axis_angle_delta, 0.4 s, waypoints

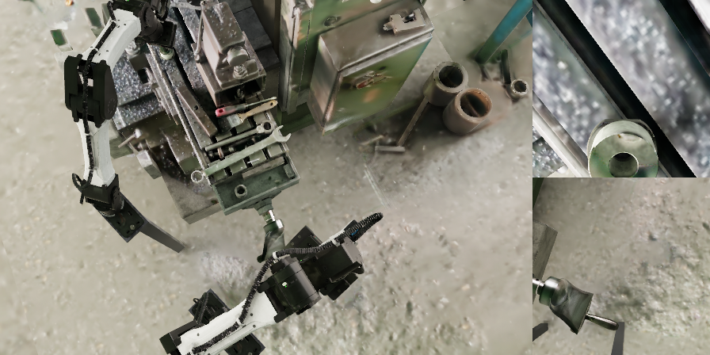R 276 -276 305, 46 1 -89, 0 -100 -2, 94. L 423 479 78, 24 15 -96, 55 -83 1, 60. Camera 122 -257 1290, 18 18 -97, 71 -70 0

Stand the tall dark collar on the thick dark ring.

right position: 0.0 0.0 0.0
left position: -6.5 -5.5 2.6; rotation: -0.24 0.46 0.86 4.0; gripper: 6.0
